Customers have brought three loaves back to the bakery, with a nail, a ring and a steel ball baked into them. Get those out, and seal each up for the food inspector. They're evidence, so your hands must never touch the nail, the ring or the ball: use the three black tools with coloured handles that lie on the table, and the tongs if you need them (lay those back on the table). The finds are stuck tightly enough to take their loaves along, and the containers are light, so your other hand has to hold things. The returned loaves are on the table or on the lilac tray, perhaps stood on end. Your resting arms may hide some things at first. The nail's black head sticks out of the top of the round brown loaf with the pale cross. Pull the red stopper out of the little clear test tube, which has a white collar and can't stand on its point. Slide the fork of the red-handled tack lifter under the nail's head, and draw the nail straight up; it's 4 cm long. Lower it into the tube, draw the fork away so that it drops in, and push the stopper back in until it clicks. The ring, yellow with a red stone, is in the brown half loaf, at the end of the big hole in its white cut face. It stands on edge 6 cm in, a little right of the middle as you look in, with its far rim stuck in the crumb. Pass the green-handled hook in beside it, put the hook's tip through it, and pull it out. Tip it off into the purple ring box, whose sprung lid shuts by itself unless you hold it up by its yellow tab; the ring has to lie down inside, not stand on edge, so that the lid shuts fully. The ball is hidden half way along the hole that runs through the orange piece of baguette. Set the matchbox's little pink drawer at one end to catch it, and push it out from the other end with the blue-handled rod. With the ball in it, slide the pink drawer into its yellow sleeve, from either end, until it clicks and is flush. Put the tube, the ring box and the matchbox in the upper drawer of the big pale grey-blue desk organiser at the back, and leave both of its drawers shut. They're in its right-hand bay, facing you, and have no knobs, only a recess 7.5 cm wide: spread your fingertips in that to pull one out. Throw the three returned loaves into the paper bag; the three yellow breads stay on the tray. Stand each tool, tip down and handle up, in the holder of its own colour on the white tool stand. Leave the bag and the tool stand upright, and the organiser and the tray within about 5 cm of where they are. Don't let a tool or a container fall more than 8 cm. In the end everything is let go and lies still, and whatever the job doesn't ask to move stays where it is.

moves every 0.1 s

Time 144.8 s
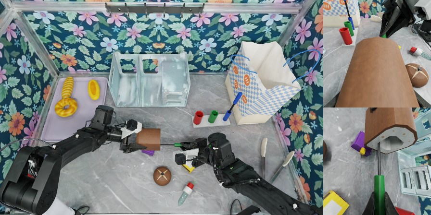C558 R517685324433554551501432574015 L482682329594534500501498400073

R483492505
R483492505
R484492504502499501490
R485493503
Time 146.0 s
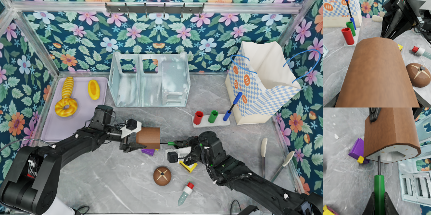C558 R511685326433555550501433574015 L482682330594534502502500400073

R497493511502498501490 L501500498
R498492512502498501490 L501500497
R499490514503499500490 L501499497
R499489515504499500490 L501499497
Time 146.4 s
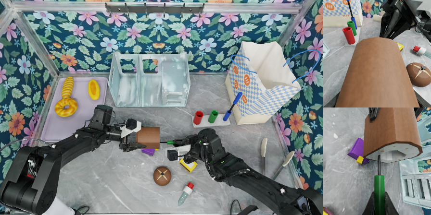C558 R511685327432556548499434575015 L482682330594535503503500400073

R499488514504499501490 L502500497
R499488514504500501490 L502499497
R499487512504500501490 L501500497
R499487511505500501490 L501500497
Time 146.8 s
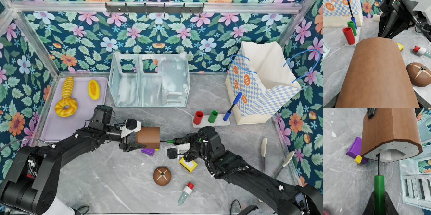C558 R511685328432556547498435576015 L482682330594535503503500400073

R500487509505500501490 L501500497
R501487509505500501490 L501500497
R503488508504500501490 L501500497
R505488508504500501490 L501500497
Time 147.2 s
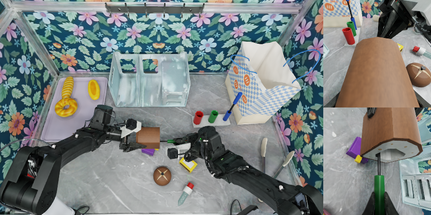C558 R511685328432556547498435576015 L482682330594534502502500400073

R507488508504500501490 L501500498
R508488507505500501490
R510487507505501501490
R512488507505501501490 L498501501
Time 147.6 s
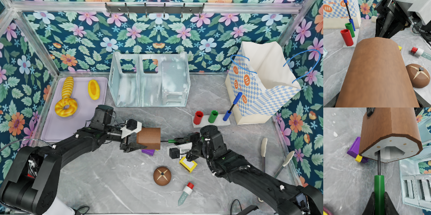C558 R512685329430555546498435576015 L483681329594534501501500400073

R514489505504502500490 L498502501
R515491503504501500490 L498502501
R516494500503501499490 L498502501
R519497500502502498490 L498502502
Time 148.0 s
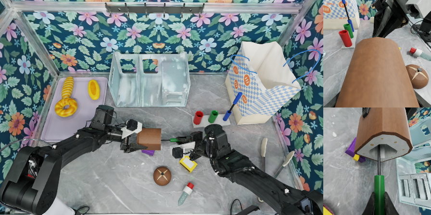C558 R514683329429553546498433574015 L483681328594533499500500400073

R521498500502502498490 L498503502
R522498500502502498490 L497503503500498502490
R521499498 L497503503
R519499496 L498502503
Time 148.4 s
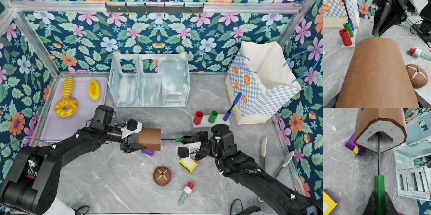C558 R519682329430553547499433574015 L483681328594533500500498400073

R520500496 L499502503
R521500496 L500501502
R522500496500499499490
R521500495
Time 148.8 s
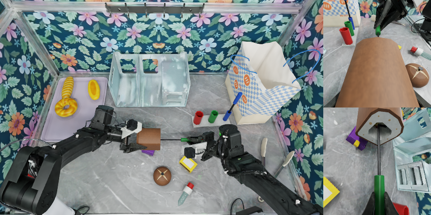C558 R525682329430553548500433574015 L482682329594535501501498400073

R522500495
R522499496501499499490
R520499497
R517499497
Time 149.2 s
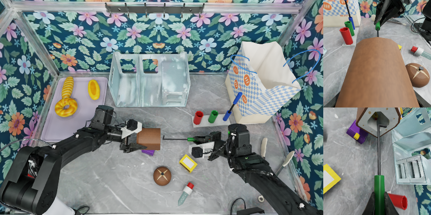C558 R532682329431553548500433574015 L482682329594535501501499400073

R514499497502499499490
R512498497
R512498498
R512498498501500499490
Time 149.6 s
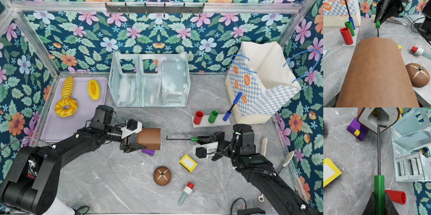C558 R535681329431553549500432574015 L482682329594535501501499400073

R512499498
R509498498
R506497498
R504497499
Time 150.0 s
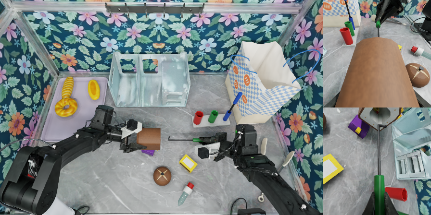C558 R536682329431554548500433574015 L482682329594535501501499400073

R504496500
R504496500
R504496500
R503496500
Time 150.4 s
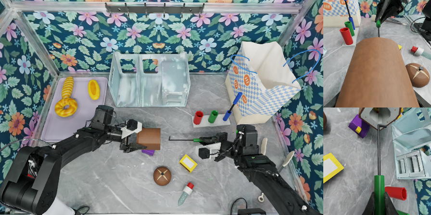C558 R537682329431554548499433574015 L482682329594535501501499400073

R502497500
R501498501
hold
R500498501
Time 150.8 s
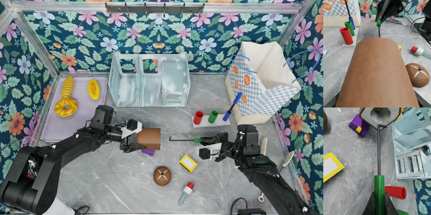C558 R537681328431554549499432574015 L482682329594535501501499400073

R500498501
R500498501
R500498502
hold
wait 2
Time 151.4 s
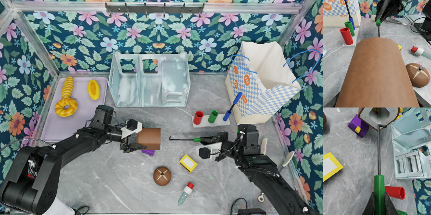C558 R537681329431553549499432573015 L482682329594535501501499400073

hold
R499494501 L500493502505500500490
R498488502499499502490 L499487504511499501490
R497482502499499503490 L499480505516499501490
R497481501498498503490 L499477506519499501490
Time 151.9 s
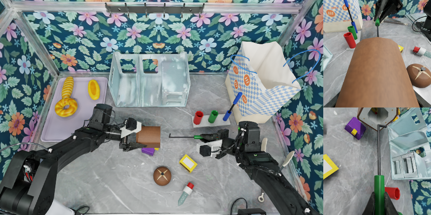C558 R537677330430552549499431572015 L482677330594534504501509400073

R497482499496498503490 L500478507519499501490
R497483499495498504490 L500481507519499501490
R497484498495498504490 L499483507520499501490
R496486497495498504490 L500482507521499501490
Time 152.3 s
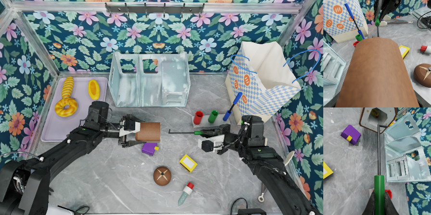C558 R536669331427550547500431572015 L482670331594533511501527404073

R496487497494498504490 L500483506521499501490
R496486498494498504490 L500485505520499501490
R496485499494498504490 L501486504520500501490
R497487499493498504490 L501488503519499501490
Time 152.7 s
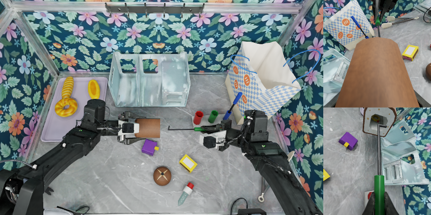C558 R535663332425548546500431572015 L482664333594530516501544410073

R497489499492498504490 L501489503519499501490
R497490499492498504490 L500489503519499501490
R496489499492498504490 L499491502519499501490
R496488499492498505490 L499492502519499501490
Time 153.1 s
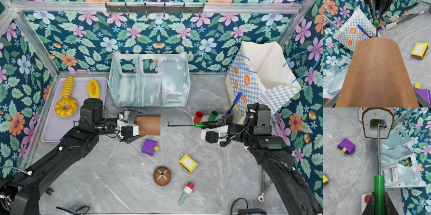C558 R534656333422546543500433574015 L482658333594526521500563422073

R496488499492498505490 L499493502519498501490
R496489499492498505490 L500492502519498500490
R497495498493499503490 L500492502519498500490
R498502497493500502490 L500491503519498500490
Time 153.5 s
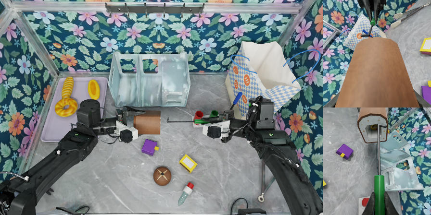C558 R533650334420544540501434575015 L482654334594521525500576435073

R499506497493500502490 L500491503519498500490
R499507498494500501490 L500490503519498500490
R499506498495500501490 L500491503519498500490
R499506499496500501490 L500491503519497500490
